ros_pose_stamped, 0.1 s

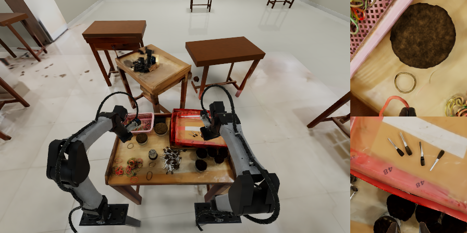R 320 -237 186, 34 12 -93, 31 -95 -1, 22. L 364 201 93, 16 -12 -98, -73 -68 -4, 3. Camera -81 -69 816, 65 -1 -76, -1 -100 0
right_pose: {position: {x: 0.3204, y: -0.2371, z: 0.1856}, orientation: {x: -0.972, y: -0.153, z: -0.178, w: 0.032}}
right_gripper: {position: 0.0219}
left_pose: {position: {x: 0.3635, y: 0.2006, z: 0.0934}, orientation: {x: 0.911, y: -0.400, z: 0.098, w: 0.021}}
left_gripper: {position: 0.0034}

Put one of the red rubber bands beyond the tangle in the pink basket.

right_pose: {position: {x: 0.3203, y: -0.2370, z: 0.1855}, orientation: {x: -0.972, y: -0.152, z: -0.178, w: 0.032}}
right_gripper: {position: 0.0221}
left_pose: {position: {x: 0.3916, y: 0.2038, z: 0.1022}, orientation: {x: 0.923, y: -0.375, z: 0.084, w: 0.015}}
left_gripper: {position: 0.0000}
